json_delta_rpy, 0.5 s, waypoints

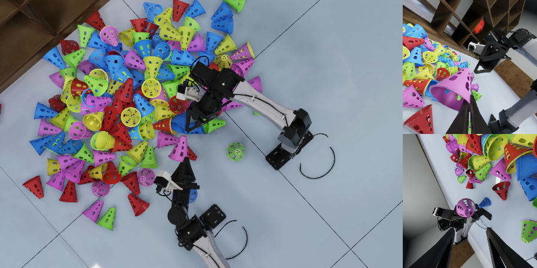R 296 0 259, -16 82 -55, -12 -57 -81, 57. L 229 95 230, 66 -75 -4, -54 -51 67, 4. Camera 206 40 1499, 4 -3 -100, -67 -74 0

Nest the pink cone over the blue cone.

{"right": {"position": {"x": -9.9, "y": 12.0, "z": 2.3}, "rotation": {"roll": 4.5, "pitch": 8.4, "yaw": -0.4}, "grip": 0.63}, "left": {"position": {"x": -6.1, "y": -3.9, "z": 4.5}, "rotation": {"roll": 0.8, "pitch": -2.9, "yaw": -2.3}, "grip": 0.00}}
